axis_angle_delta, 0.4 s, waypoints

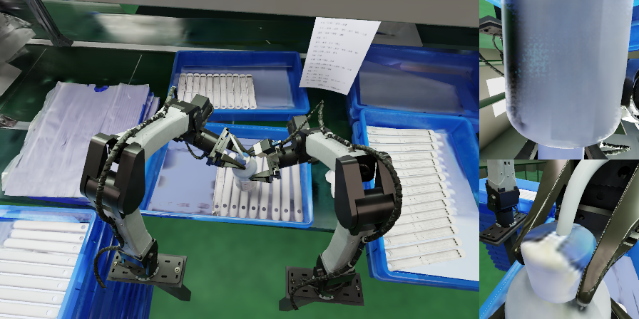R 271 -7 195, -23 94 -25, 96 26 13, 69. L 261 0 244, -28 -92 -29, 94 -32 12, 37. Camera -130 -13 874, 53 3 -85, 9 -100 2

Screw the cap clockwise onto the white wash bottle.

right position: -0.7 0.2 0.7; rotation: 0.41 0.90 0.14 4.8; gripper: 2.9
left position: 0.0 0.0 0.3; rotation: -0.60 0.74 0.30 1.1; gripper: 0.0
